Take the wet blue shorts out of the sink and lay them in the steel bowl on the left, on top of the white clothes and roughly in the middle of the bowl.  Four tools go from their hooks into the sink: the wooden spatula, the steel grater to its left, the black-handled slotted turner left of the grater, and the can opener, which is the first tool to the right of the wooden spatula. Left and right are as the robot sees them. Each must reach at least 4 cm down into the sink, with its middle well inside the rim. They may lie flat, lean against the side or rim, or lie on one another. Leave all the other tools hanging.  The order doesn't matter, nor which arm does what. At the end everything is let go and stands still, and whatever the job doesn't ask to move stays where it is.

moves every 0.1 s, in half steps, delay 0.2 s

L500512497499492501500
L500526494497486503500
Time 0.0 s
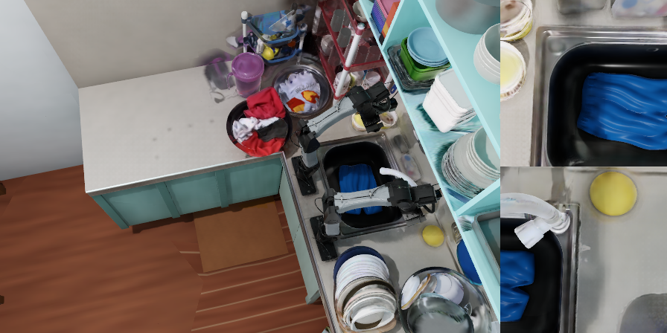C564 R658877386550586503517493402092 L630874485545588515525504403092

L503554489496468507500
L500570486494450508500
L496588484493432510500
L494596489493420510500
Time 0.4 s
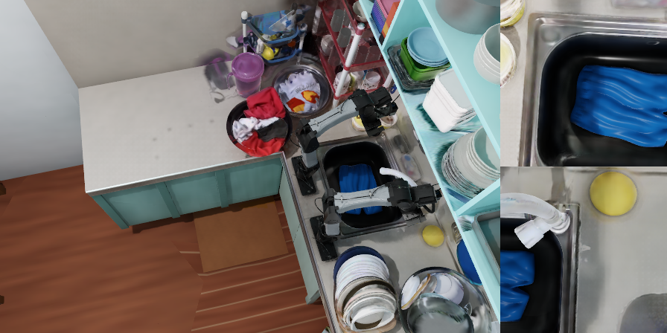C564 R658877386550586503517493402092 L631884482538591515533502405092

L494602489493414510500
L494604489493410510500
L494610489493408510500
L497618489490408510500
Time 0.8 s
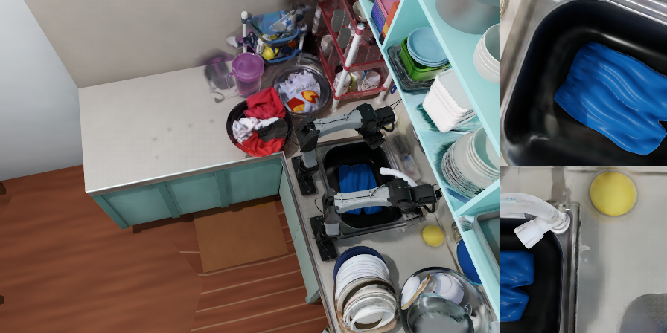C564 R658877386550586503517493402092 L630903477522595520563502422092

L497624486489408508478
L496624482489408508478
L492622480489412506475
L492618480489416503484
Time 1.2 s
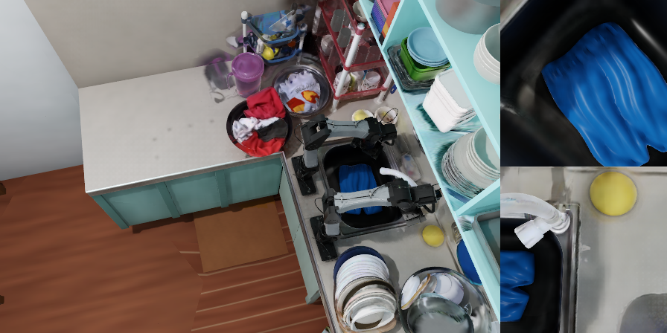C564 R658877386550586503517493402092 L630924473505598519589504455071

L492600480489426503483
L492586477489438503490
L496560482492452500492
L497542483492464500500
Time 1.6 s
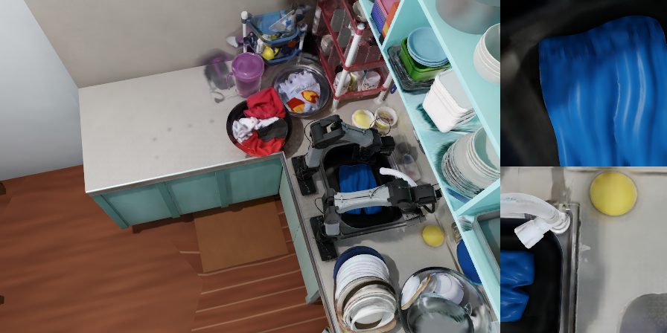C564 R658877386550586503517493402092 L628943469496599515599506489046

L500520489496478499500
L501510493496486499500
L503506494499492499500
L504504496
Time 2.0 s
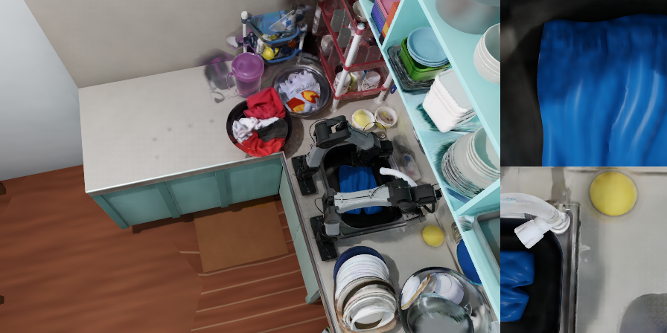C564 R658877386550586503517493402092 L627947468494599512600506503043

L503504497
L503504497
L501504496
L500502497
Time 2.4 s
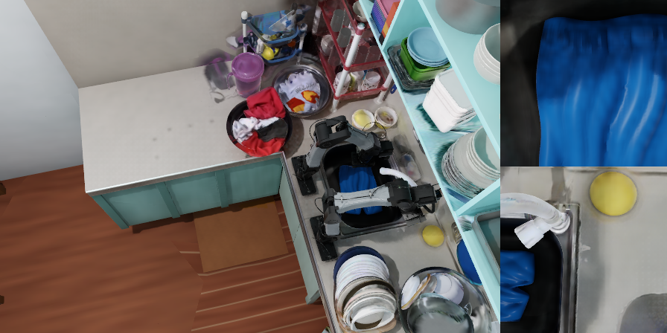C564 R658877386550586503517493402092 L628947468494599511600506505043

hold
hold
hold
L501512496497500500500
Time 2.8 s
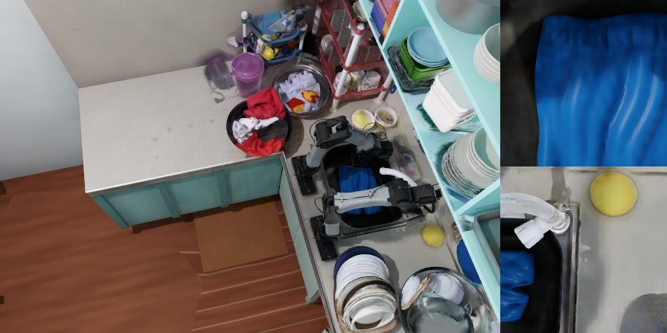C564 R658877386550586503517493402092 L628948467494599511600506505043

L503524494
L502550487492500500500
L503572480487502501500
L499592473483502503500
L499602467479502504500
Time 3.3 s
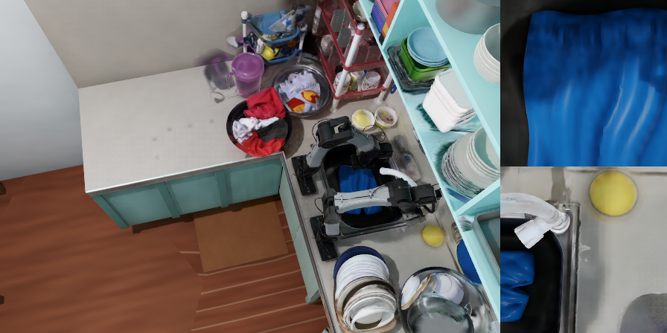C564 R658877386550586503517493402092 L629955466496600508600503505043

L497596469480502505500
L497586472482500504500
L497564480489500503500
L496548484493500501500
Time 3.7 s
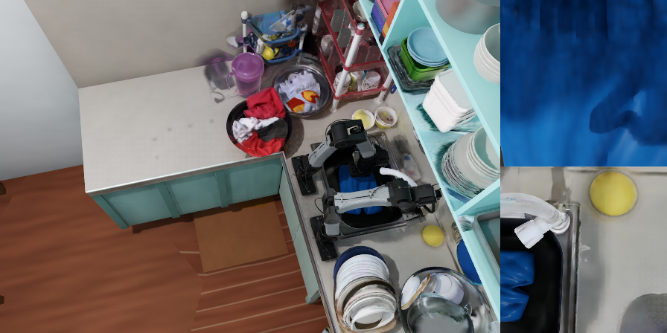C564 R658877386550586503517493402092 L630973463495600499600505505043

L497534491
L497528494
L497518497
L497518497
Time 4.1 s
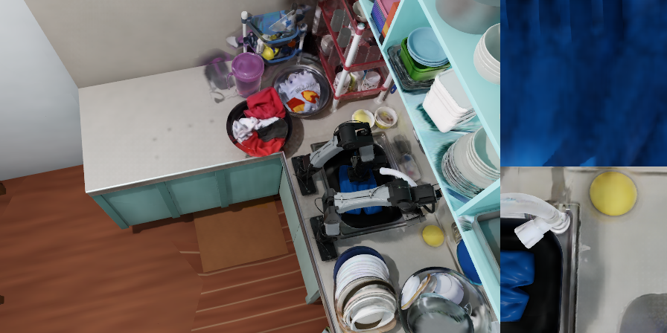C564 R658877386550586503517493402092 L630979461495600497600505505043

L497514497
L497514497
L497512497
L497512497
L497512497500500503460
L497512497500500503460
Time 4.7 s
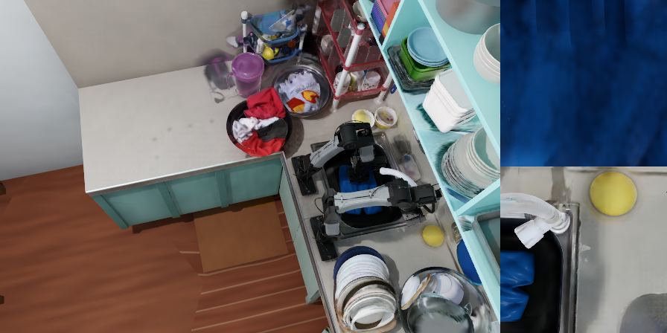C564 R658877386550586503517493402092 L630980461496600497600505505043

L497512497499502501473
L497510497499502501473
L497510497499502501473
L497510497
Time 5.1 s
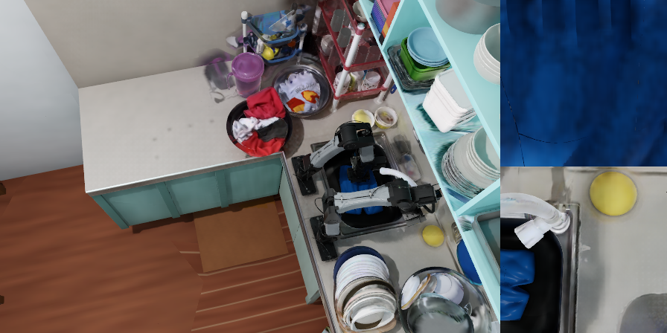C564 R658877386550586503517493402092 L630980461496600497600505505028

L497510497
L497510497
L497510497
L497510497
L497510497
L497510497
L497510497
L497510497
L497510497
L496510499
L497510497
L497510497
L499494501
L499478504
L497450511
L498424518
L505388528503498494490
L514366540507496490476
L522342548510492485476
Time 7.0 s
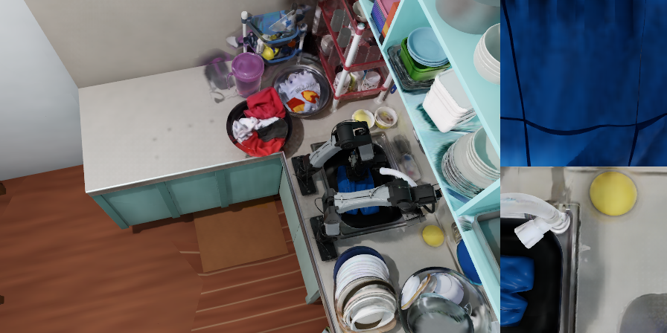C564 R658877386550586503517493402092 L625973462488599495599512506025

L528332557516490482476
L521326561520490480490
L511326565526492480490
L487330564534498483490
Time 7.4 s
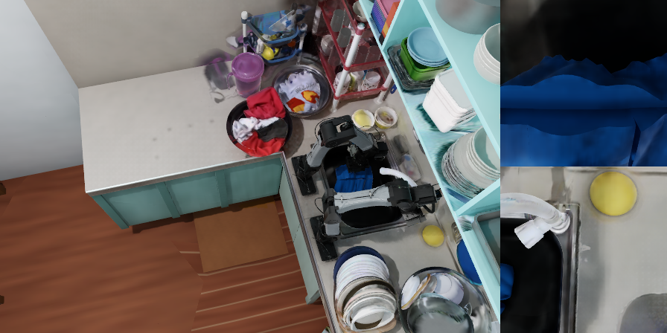C564 R658877386550586503517493402092 L622950466486599496598514512025

L470332561541502485490
L458334558544506485490
L454336559545508486490
L450348569544510488490
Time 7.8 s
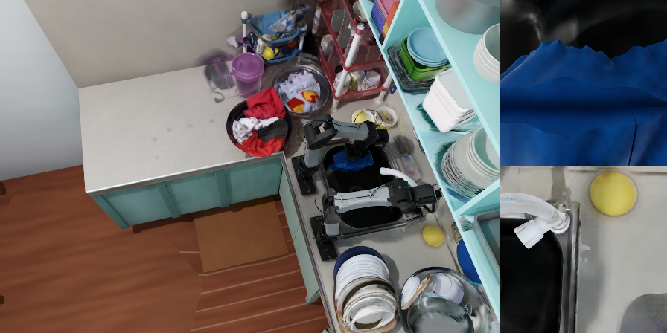C564 R658877386550586503517493402092 L614927471486598510598513515025

L447358580544510488490
L438374594543510489490
L431382601540512492490
L424388603538516493490
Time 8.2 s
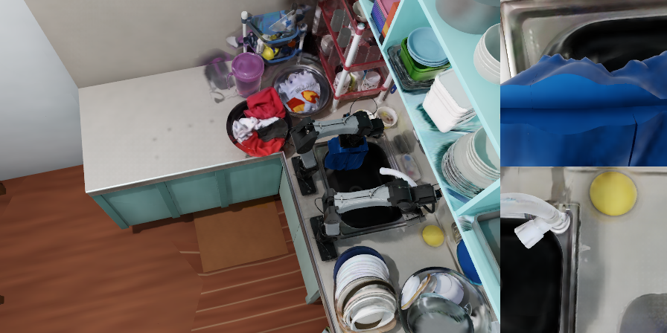C564 R658877386550586503517493402092 L604908479488596524598509515025

L421390600537518498490
L418398597534520500490
L417402598531522503490
L417412604527520504490
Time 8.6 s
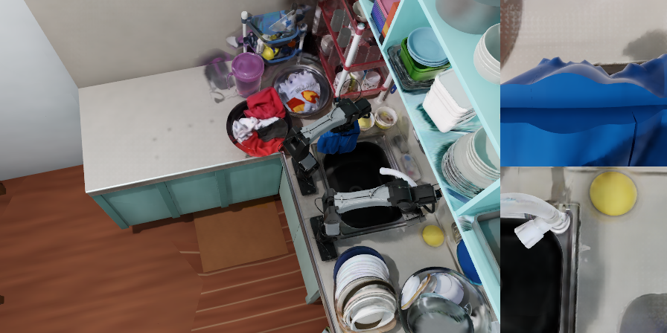C564 R658877386550586503517493402092 L592897493491594534599504516025

L427420605523522503490
L434436610516522504490
L441452614508522503490
L447462620504518501490
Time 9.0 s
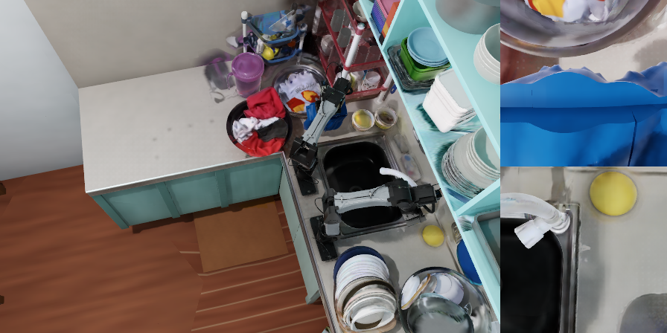C564 R658877386550586503517493402092 L578889510489591540598504518024

L448464624506516500490
L452470623507514499490
L454476618506510497490
L462492607504508496490
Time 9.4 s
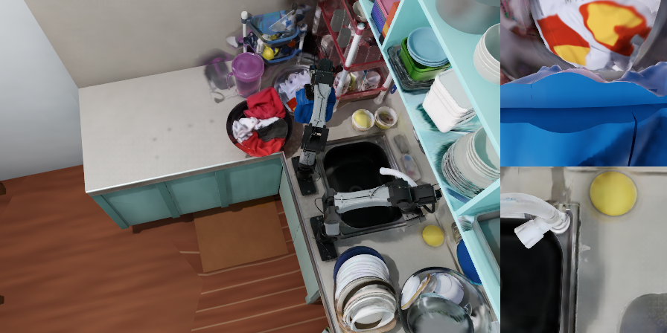C564 R658877386550586503517493402092 L568891531489594534599506516024

L467506600504506496490
L475524589501504496490
L478534583500502497490
L480536576501502499490
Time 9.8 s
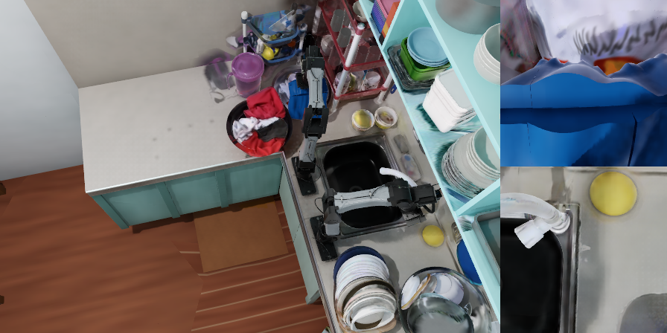C564 R658877386550586503517493402092 L563899547491596526599505516024

L480532573501500499490
L481520569503502497490
L481516566503502497490
L482516559
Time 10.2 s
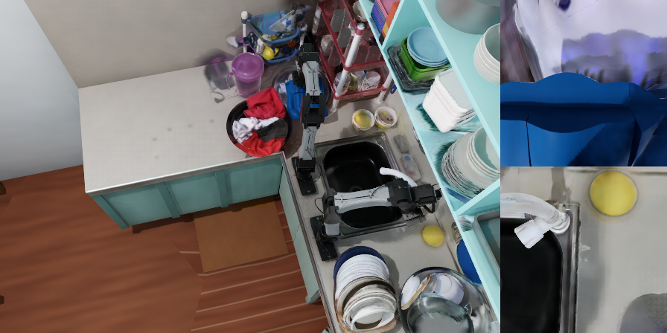C564 R658877386550586503517493402092 L561910557491598519598506516024

L483520554501502499490
L483518548
L481526544497502500490
L480522531
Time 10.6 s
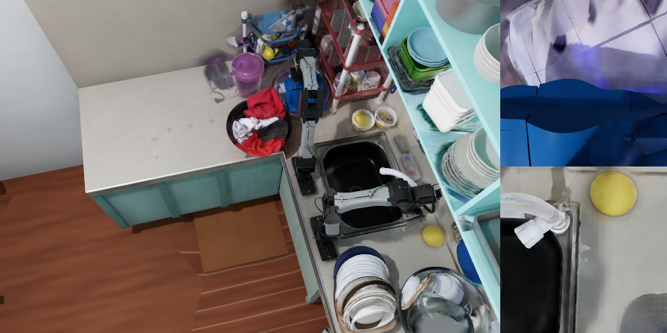C564 R658877386550586503517493402092 L560914566494598520599503516024

L483522522
L487514510
L490510507
L490510504496504501521
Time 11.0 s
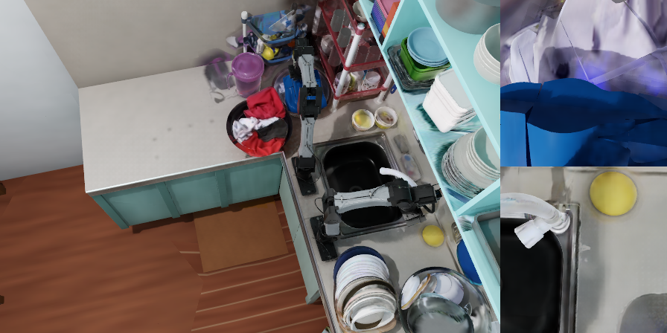C564 R658877386550586503517493402092 L559916569493598520599503517024

L490510504496504501521
L490508504496504501516
L494506503
L497504503
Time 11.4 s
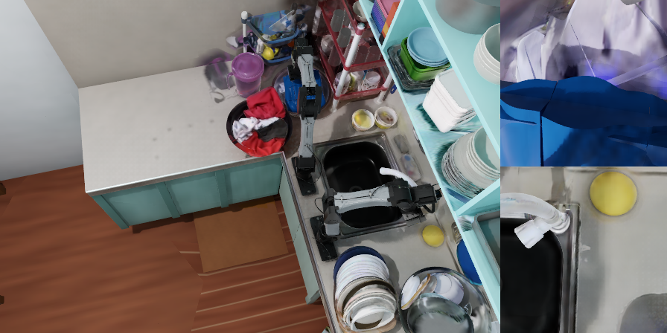C564 R658877386550586503517493402092 L557917570492598519598504517044

hold
hold
hold
hold
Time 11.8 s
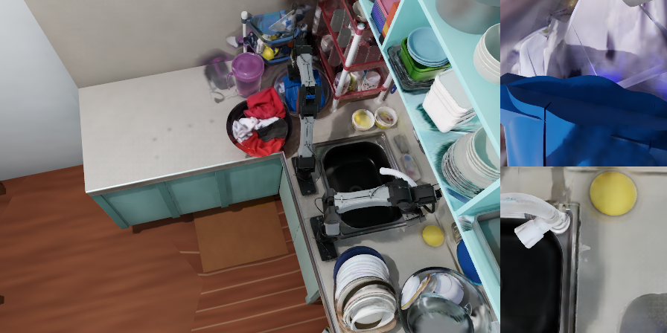C564 R658877386550586503517493402092 L557917570492598518599505515044

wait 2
L503482497504502499500
L504466493508506500500
L507424482518514499500
L510382468528522500500
L526356441538530496500
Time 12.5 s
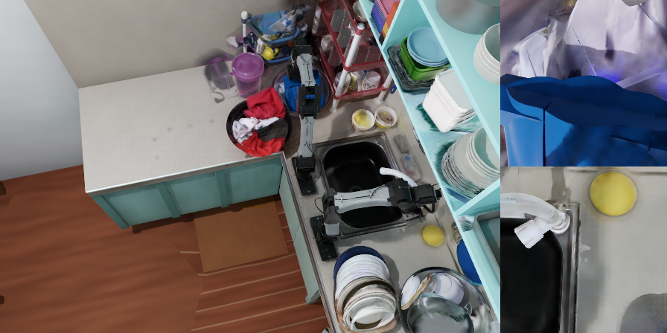C564 R658877386550586503517493402092 L557917570492598518599505513044

L539346420545536495500
L556366397548540492500
L569394382547544491500
L582414372543546489500
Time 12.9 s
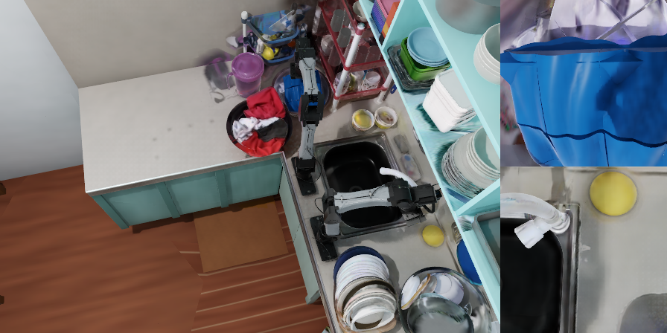C564 R658877386550586503517493402092 L561898559500593537600501498044

L585420369541546488500
L585422369543546486500
L583424371544546485500
L585428372544546485500
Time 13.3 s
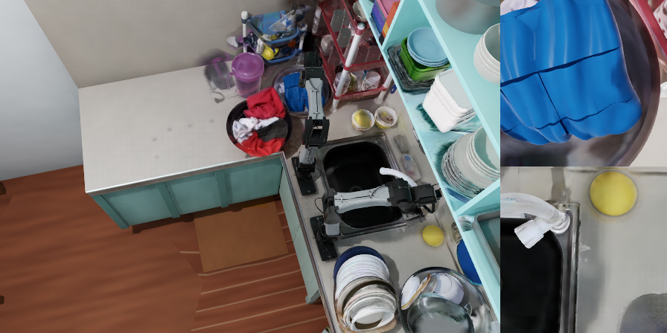C564 R658877386550586503517493402092 L573888538517584552597497475044

L586432374541546485500
L592438376538542482500
L594442382536540482500
L596448389530534479500
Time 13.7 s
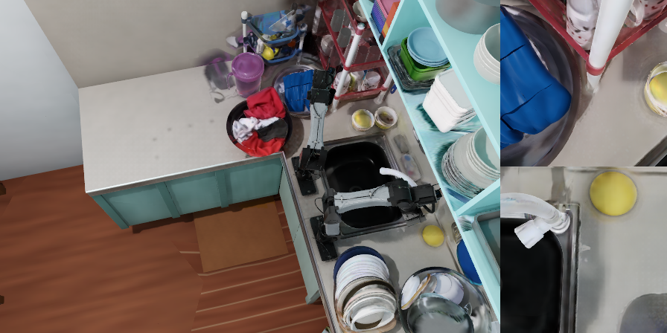C564 R658877386550586503517493402092 L587877518538569562586498450044

L591454396527526476500
L587460409521516476500
L583464422519508476500
L583464436516500473500
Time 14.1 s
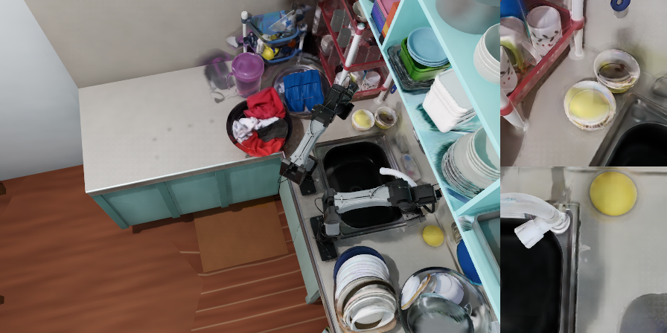C564 R658877386550586503517493402092 L608869497565552555565499424044

L585472450513496473500
L591472458513494473500
L595476460512496475500
L598478457512500475500
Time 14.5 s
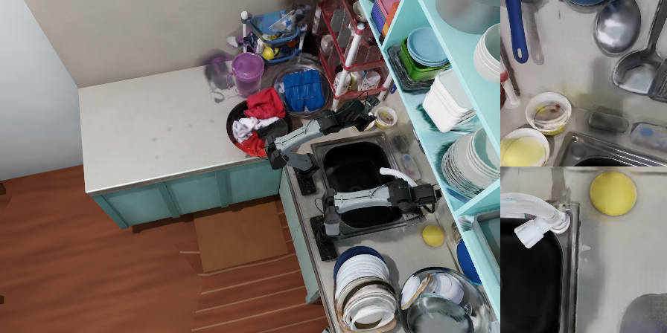C564 R658877386550586503517493402092 L629862483581537547551497414044

L598474454512504475500
L599476450513508476500
L601474446514512475500
L600474444517516478500
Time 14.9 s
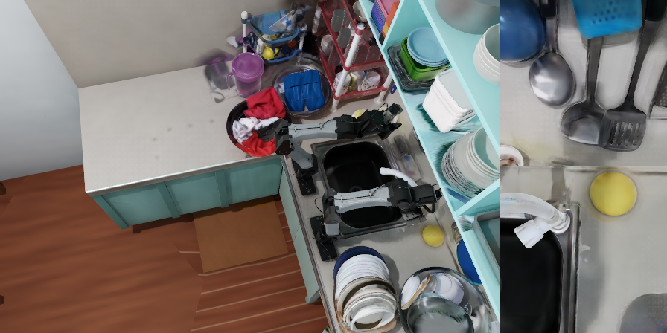C564 R658877386550586503517493402092 L651859472589522540542495409044

L597476444517518480500
L582472450516516482500
L568454453513516479500
L541444462509514480500
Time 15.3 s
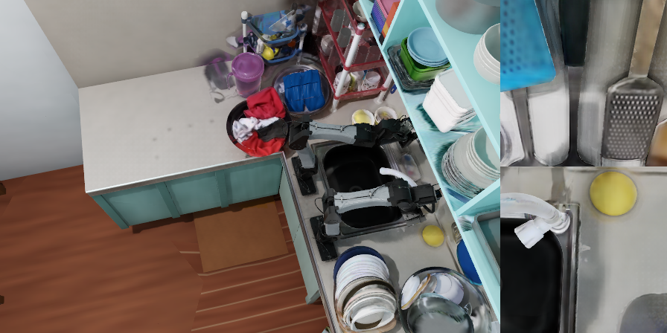C564 R658877386550586503517493402092 L672860463594511532532499405044

L524444473507510482500
L504448484503506483500
L493452490500504486500
L487454496499502487500
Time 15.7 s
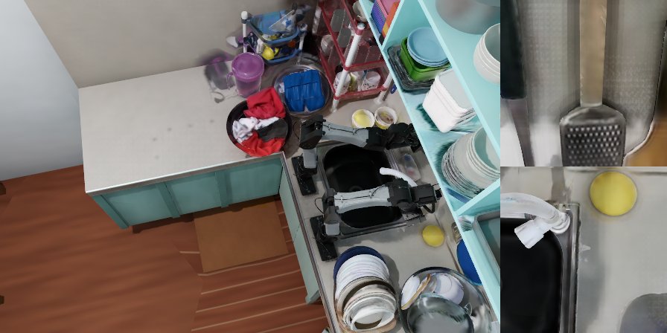C564 R658877386550586503517493402092 L680859459596505526526502404044

L487454496499500487500
L486456497499500487500
L486458497500500489500
L486462500499500490500
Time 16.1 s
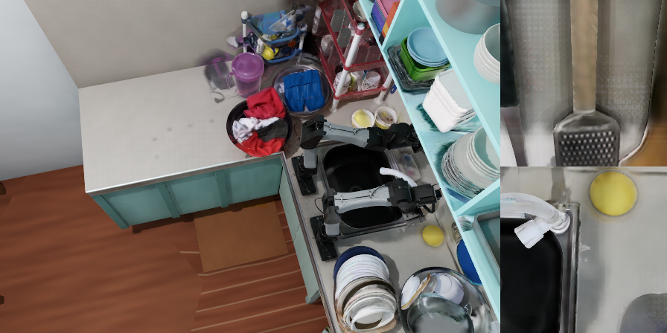C564 R658877386550586503517493402092 L680858458597505525525502403044

L487468501500498492500
L487474501499498493500
L489480503500498494500
L491486503
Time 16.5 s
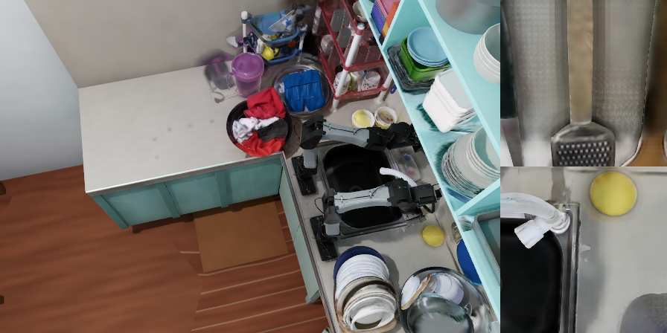C564 R658877386550586503517493402092 L679855457597502525525501403044

L496494504
hold
hold
hold
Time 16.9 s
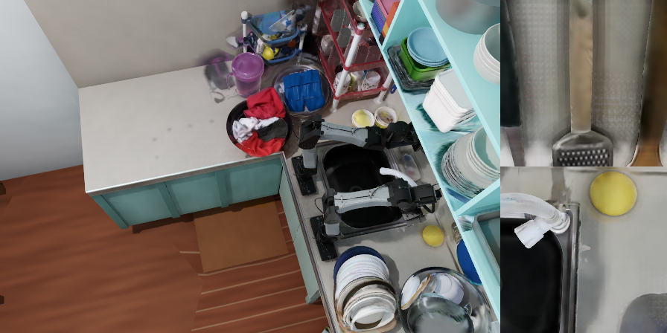C564 R658877386550586503517493402092 L678853457597500525525500403044

hold
L508502506
L518504507
L541506513
L566516516
L587534523501500507500
L595540525500502508500
L578534516500504508500
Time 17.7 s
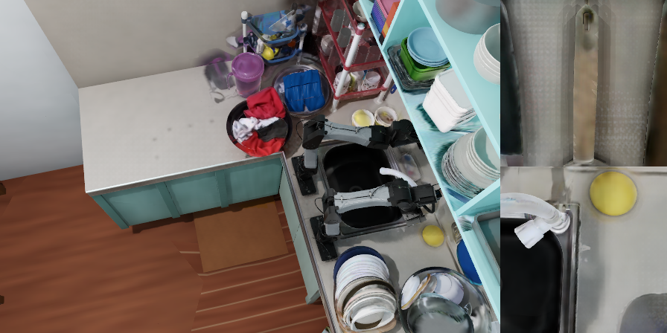C564 R658877386550586503517493402092 L685850460596497527527499404044

L559526509500506506500
L542522503500506506500
L535522505500506506500
L531528503500504506500
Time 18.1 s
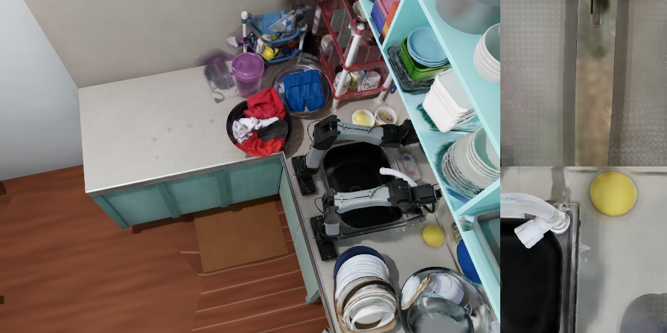C564 R658877386550586503517493402092 L694851462596498527527500404044

L528532503499504507500
L525534503500504508500
L521530504499504507500
L518530504499504507500
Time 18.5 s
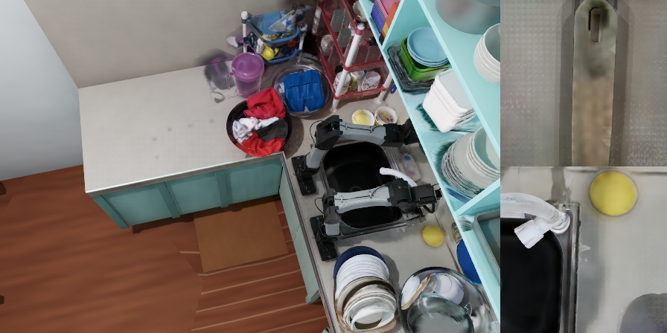C564 R658877386550586503517493402092 L696851462596497527527499404044

L518532502500504508500
L518532502500504508500
L518532502499504507500
L516530502500504506460
L510522499500502506460
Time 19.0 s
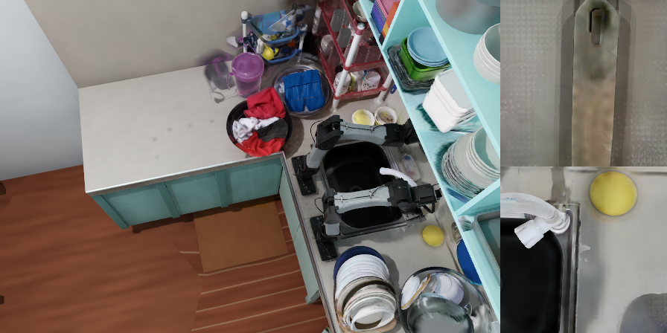C564 R658877386550586503517493402092 L697852462596498526526500404044

L507516499499502504481
L507516499500502503485
L506516500500502503485
L506516500499502504485
